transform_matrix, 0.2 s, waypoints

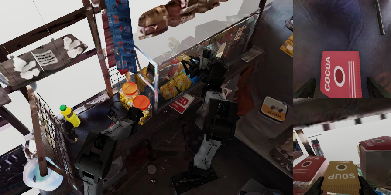R 477 -378 282, 93 35 9, 36 -91 -19, 55. L 364 36 13, 52 26 -81, 46 -89 1, 84. Camera -112 41 970, 53 -18 -83, -34 -94 -1
right matrix: -0.020 0.359 0.933 0.477 -0.209 -0.914 0.347 -0.378 0.978 -0.188 0.094 0.282; gripper: 0.055
left matrix: 0.719 0.462 0.519 0.364 0.380 -0.887 0.263 0.036 0.581 0.008 -0.814 0.013; gripper: 0.084

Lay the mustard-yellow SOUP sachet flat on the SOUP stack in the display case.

right matrix: -0.026 0.344 0.939 0.482 -0.208 -0.920 0.331 -0.380 0.978 -0.187 0.096 0.277; gripper: 0.044
left matrix: 0.726 0.460 0.511 0.363 0.380 -0.888 0.259 0.036 0.573 0.006 -0.820 0.010; gripper: 0.083
